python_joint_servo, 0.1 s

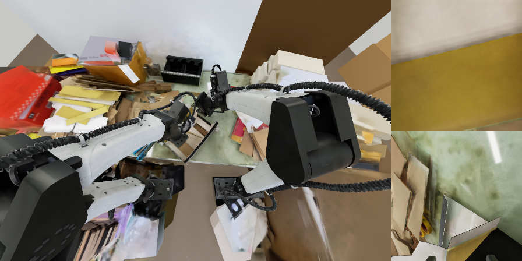R joints 15 103 61 -16 -31 54, 380 -10 65, 30 61 -73, -38 -63 -68, 38. L joints -29 87 44 -39 2 15, 225 71 18, 11 -10 -99, -69 -72 -1, 6. Camera 52 -3 547, 38 -1 -92, -1 -100 1
right.servo_j([0.254, 1.805, 1.062, -0.279, -0.539, 0.935])
right.gripper.move(0.038)
left.servo_j([-0.501, 1.513, 0.766, -0.679, 0.031, 0.261])
left.gripper.move(0.006)

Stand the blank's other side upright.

right.servo_j([0.257, 1.758, 1.053, -0.272, -0.500, 0.966])
right.gripper.move(0.037)
left.servo_j([-0.510, 1.542, 0.747, -0.583, 0.042, 0.233])
left.gripper.move(0.005)
